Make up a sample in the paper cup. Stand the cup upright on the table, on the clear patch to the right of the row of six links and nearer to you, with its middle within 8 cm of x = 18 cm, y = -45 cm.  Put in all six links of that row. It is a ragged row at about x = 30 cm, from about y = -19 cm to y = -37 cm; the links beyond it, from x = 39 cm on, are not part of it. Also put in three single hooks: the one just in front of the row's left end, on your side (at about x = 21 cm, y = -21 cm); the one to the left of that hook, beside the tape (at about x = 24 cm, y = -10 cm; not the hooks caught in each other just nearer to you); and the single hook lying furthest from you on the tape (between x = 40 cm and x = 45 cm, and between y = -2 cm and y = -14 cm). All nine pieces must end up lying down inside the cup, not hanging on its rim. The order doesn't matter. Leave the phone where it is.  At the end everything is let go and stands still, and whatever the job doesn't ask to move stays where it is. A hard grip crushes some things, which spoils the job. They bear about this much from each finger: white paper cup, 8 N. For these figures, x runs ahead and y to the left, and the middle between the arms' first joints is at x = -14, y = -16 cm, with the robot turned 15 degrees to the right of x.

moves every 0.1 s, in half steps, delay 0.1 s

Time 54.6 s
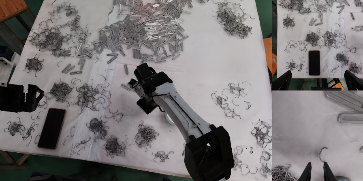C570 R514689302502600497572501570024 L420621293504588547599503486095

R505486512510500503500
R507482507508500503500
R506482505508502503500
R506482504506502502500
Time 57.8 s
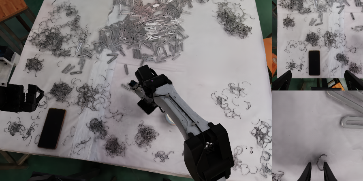C570 R515692303501600499569500572024 L420621293504588547599503486095

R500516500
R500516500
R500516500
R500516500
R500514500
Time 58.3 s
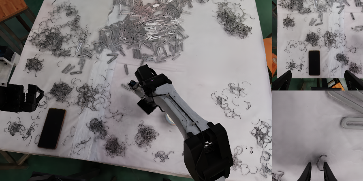C570 R515692303502600498569500573024 L420621293504588547599503486095

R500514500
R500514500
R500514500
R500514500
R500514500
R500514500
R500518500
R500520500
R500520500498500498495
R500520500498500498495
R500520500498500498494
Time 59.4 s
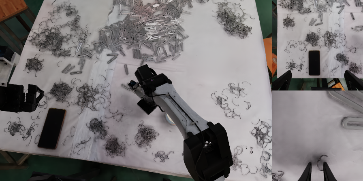C570 R515692303502600498569501573022 L420621293504588547599503486095

R502520498498500498494
R502520498498500498494
R502520496498500498494
R504520496498500498495
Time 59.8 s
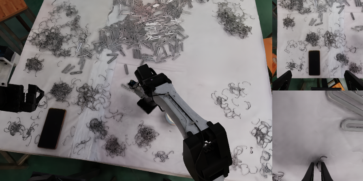C570 R514692304501600498568501573014 L420621293504588547599503486095

R504520496498500498495
R504520494498500498495
R505520494498500498495
R505518492
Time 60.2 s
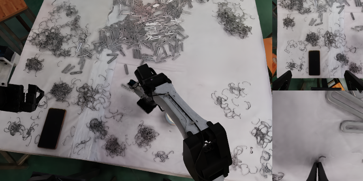C570 R514692304501600498568501573004 L420621294504588547599503486095

R505518492
R507518491
R507518491
R505496494502500498507
R506474496506500502500
R504434498514500505500
R502396500523500510500
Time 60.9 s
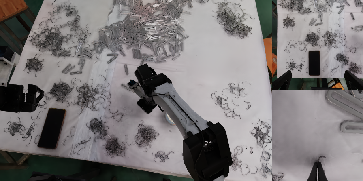C570 R514692304500600499568501573003 L420621294504588547599503486095

R502354504531500514500
R497316510540502519500
R510306505539506517500
R525320492531510514500
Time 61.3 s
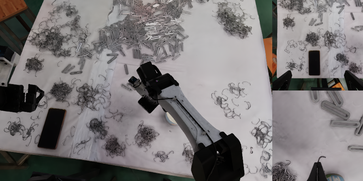C570 R514679305496599509568496573003 L420621294504588547599503486095

R556366469517516509500
R579404455504524504500
R600446442498528502500
R607474435494532500500
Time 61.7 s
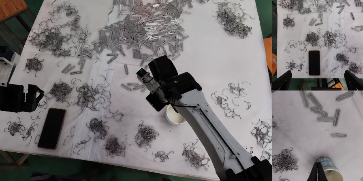C570 R522665304494598517574493567003 L420621294504588547599503486095

R595490440496528500500
R577488458502524502500
R552480472508518503500
R537472483510514503500
